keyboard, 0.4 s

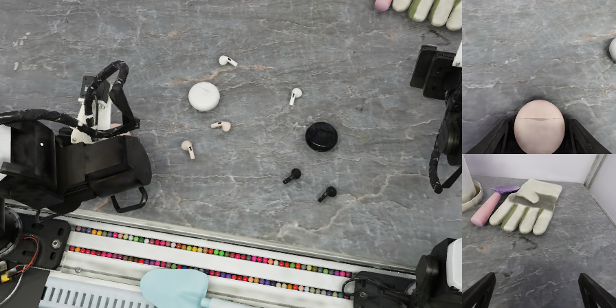R 353 631 475, 26 42 87, 97 -7 -25, 91. L -185 682 350, 10 71 70, 99 0 -14, 66. Camera 695, 0 90 44, 100 0 0

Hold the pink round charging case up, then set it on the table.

L> r1 x40
